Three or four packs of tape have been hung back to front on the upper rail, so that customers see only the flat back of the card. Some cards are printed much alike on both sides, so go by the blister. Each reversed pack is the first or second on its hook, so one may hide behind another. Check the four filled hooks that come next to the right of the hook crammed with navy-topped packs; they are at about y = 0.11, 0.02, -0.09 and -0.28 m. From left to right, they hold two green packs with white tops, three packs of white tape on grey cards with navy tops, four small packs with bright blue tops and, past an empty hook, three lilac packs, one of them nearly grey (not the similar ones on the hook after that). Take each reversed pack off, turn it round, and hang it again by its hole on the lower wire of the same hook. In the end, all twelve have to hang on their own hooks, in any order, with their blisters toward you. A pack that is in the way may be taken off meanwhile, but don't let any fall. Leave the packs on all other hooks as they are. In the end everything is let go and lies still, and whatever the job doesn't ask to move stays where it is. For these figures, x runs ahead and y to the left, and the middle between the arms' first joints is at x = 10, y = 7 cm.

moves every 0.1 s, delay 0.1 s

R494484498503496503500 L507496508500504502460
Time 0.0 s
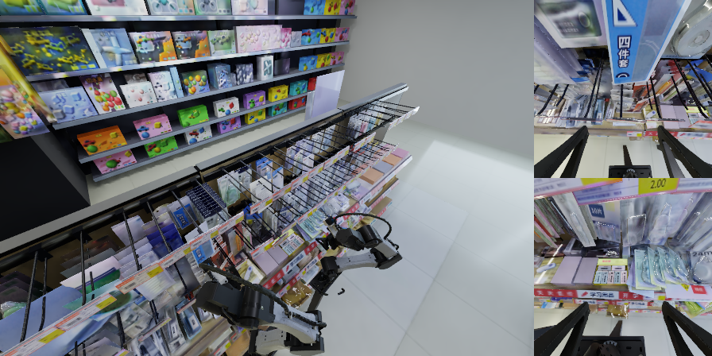C540 R568717395443554562574500567093 L452670320446556563575497566084

R487468496506492506500 L514492516500509505460
R476447493510487511500 L523487523500513508470
R467435491512485513500 L527481523501514511491
R458431488514484514500 L527478520502513512495
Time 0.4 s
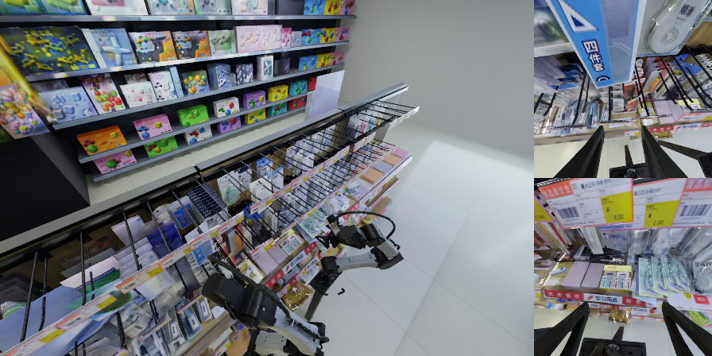C540 R564706394434545560568502573093 L460668327456555571585501552046

R452429487514484516500 L524476517503512513500
R447430486514484518500 L524472514505512515500
R443429486514484520500 L526468511506513516500
R440430486513485521500 L527463507508515518500
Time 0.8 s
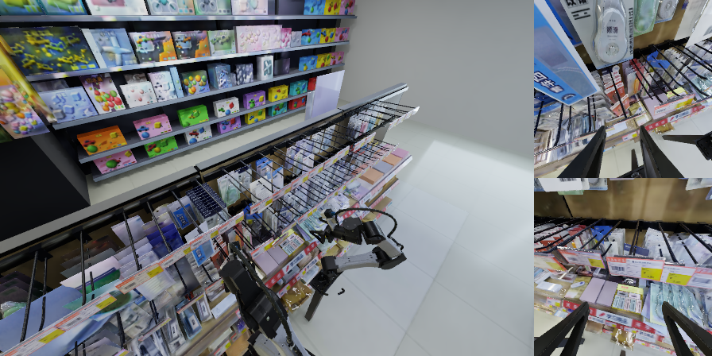C540 R549689390421529554557500582093 L471664333468550580594511531046

R439431487513487522500 L527460505509517519500
R436434488512489523500 L525459504511518520500
R435436489511490524500 L526459504511520522500
R439445491510491522500 L525458505512520523500
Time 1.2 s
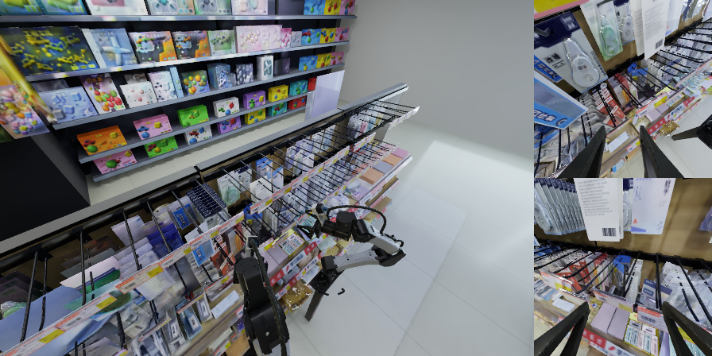C540 R530673387413511548548500588093 L482654335480540590596525510046

R445450494509492521500 L525456506513521523500
R456461501507495517500 L522455509514520523500
R464470506505496513500 L521455512515519523500
R475478506503497510500 L528455516516521524500
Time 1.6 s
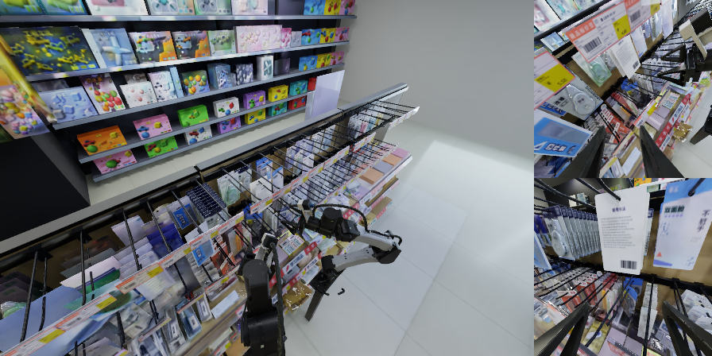C540 R514664388411498545545500589093 L490643337495527596589545493046

R482484504503497507500 L531453516518522524500
R490486499502497506500 L528453514519517521500
R496487498502497506500 L522454513519510519500
R500489498502498505500 L524459510518508516500
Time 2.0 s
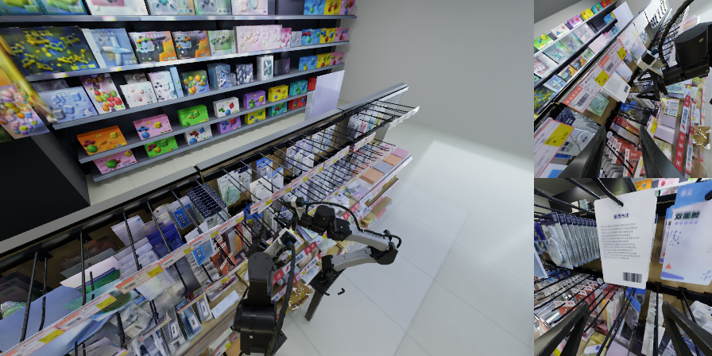C540 R509663389410495543543501590093 L502633341517515597573564477046

R501490499502499504500 L519463508516503513500
R501492499502499503500 L514467506515499510500
R501493500501499503500 L514467503515497509500
R501493500501499503500 L515469500515496507500
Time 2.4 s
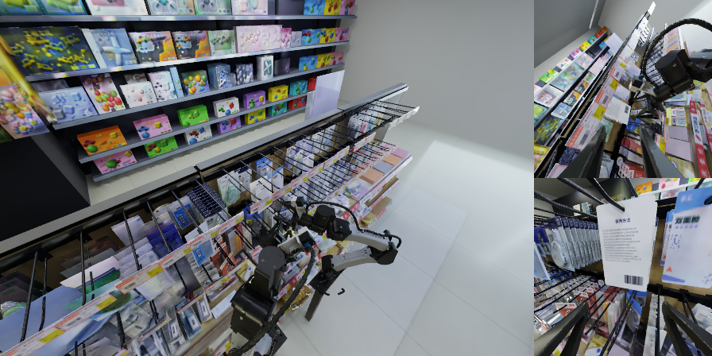C540 R509662389410494543543501590093 L514626342529507595560576476046

R501493500501499503500 L515468498514496507500
R501493499501499503500 L513468495514494505500
R501493499501500503500 L513468493514493505500
R501493499501500503500 L514470487513494505500
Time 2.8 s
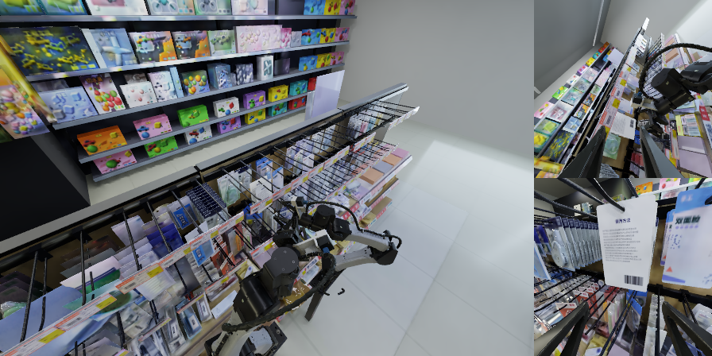C540 R509662389410494543543501590093 L525619340535498593551584482046

R501493499 L512471485512493504500
R501493500 L507476487510492503500
R501494500 L502481491508491502500
R501494500 L495487497504491500500
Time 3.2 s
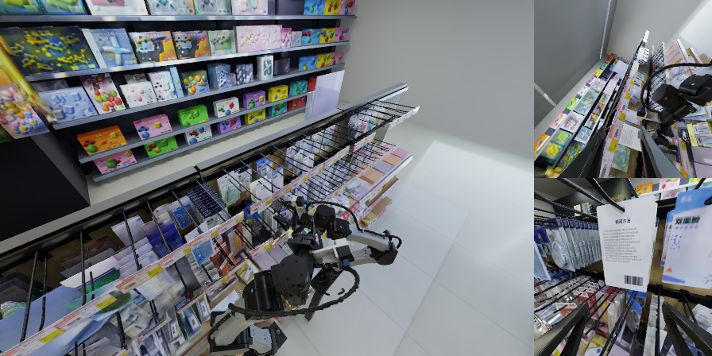C540 R509662389410494543543501590093 L532613334535490593545589493046

R501494499 L491490500502493498500
R501494499 L489492501501495497500
R501494499 L492494500501497497500
R501494499 L494495500501498497500
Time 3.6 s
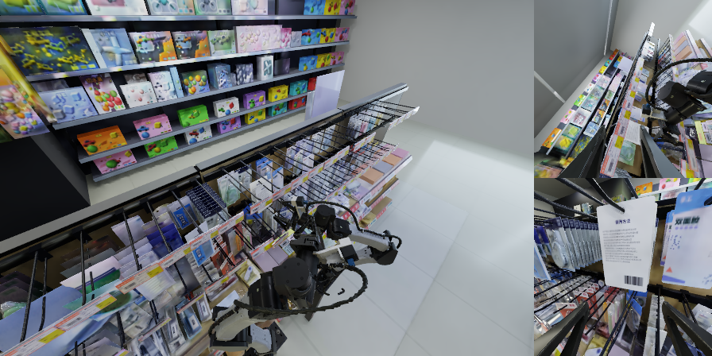C540 R509662389410494543543501590093 L530612334531489594545589496046

R501494499 L496496500500499497500
R501494499 L498497500
R501494499 L497497499
R501494499 L496496499500500497500
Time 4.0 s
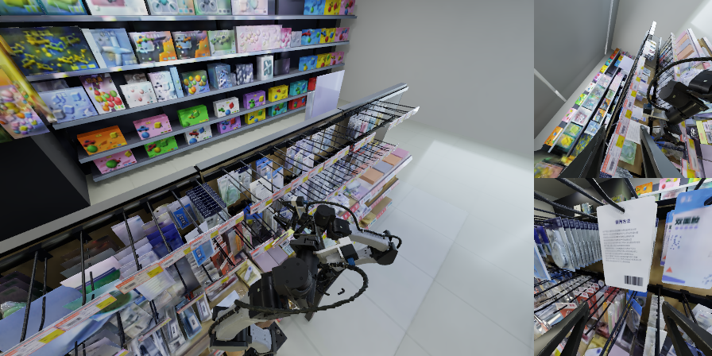C540 R509662389410494543543501590093 L530611334530489595545589497046

R501494500 L496496499500500497500
R501494500 L496496499500500497500
R501494499 L496496499500500497500
R501494499 L496496499500500497500
R501494499 L496496499500500497500
R501494499 L496496499500500497500
R495494504502500501500 L497496499500500497500
R488494510 L497497499
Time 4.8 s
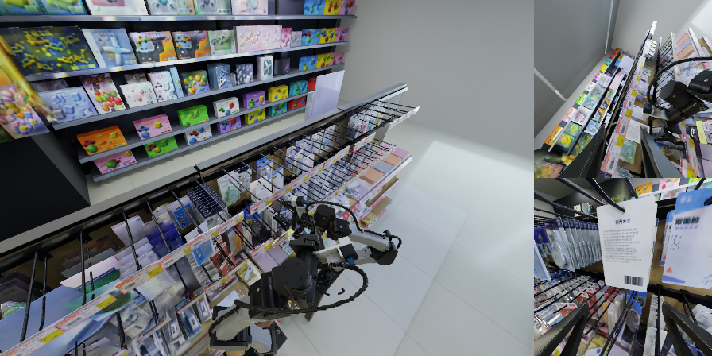C540 R509662389410494543543501590093 L530611334530488595546589496046

R482493514502500500500 L498498500
R480490515502500500500 L498499500
R479485511502498503500
R478482508503497505500
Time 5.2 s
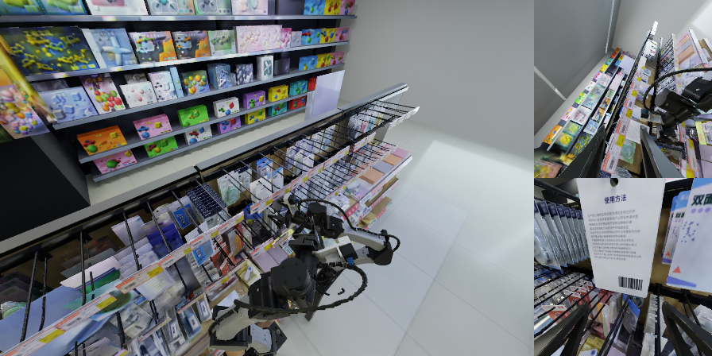C540 R501666395411500545545499589093 L530611334530488595547588496046

R474484505503497505500
R473481502503498506500
R477479503503499507500
R481479504503499507500
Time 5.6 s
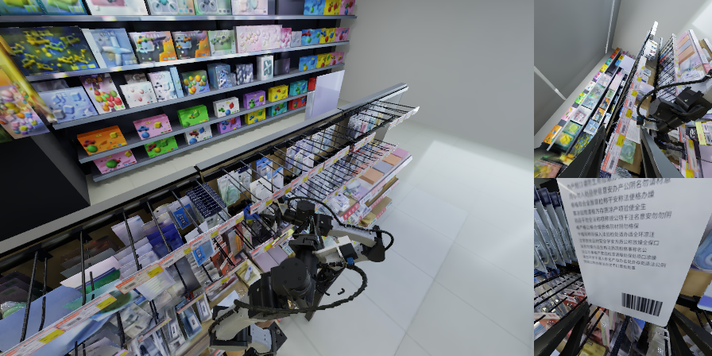C540 R491667398410502544544499590093 L530611334530488595547588496046

R493479503504507507500
R503478502504515507500
R508478502505522506500
R510480508505528505500
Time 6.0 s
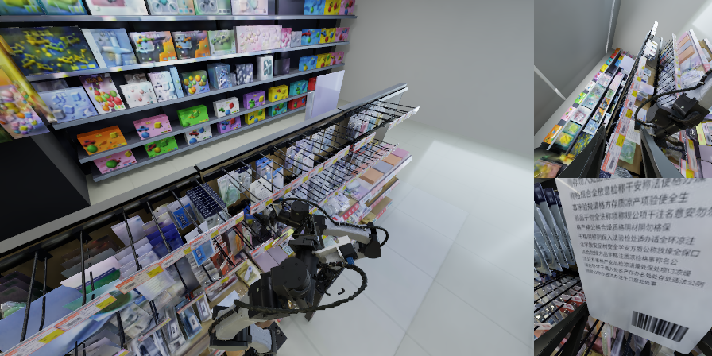C540 R488666396413500550550497587093 L530611334530488595547588496046

R510482513504524505500
R511484513502517504500
R512484511502511505500
R510483507501506505500
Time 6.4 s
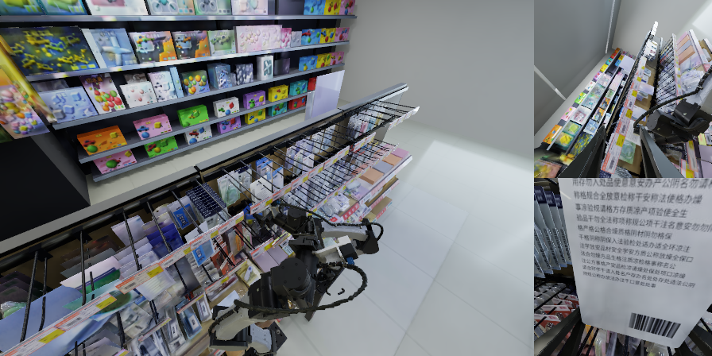C540 R489666398423499564564495577093 L530611334530488595547588496046

R507484504501504505500
R505485502501502504500
R505485502501502504500
R505485501501501504500
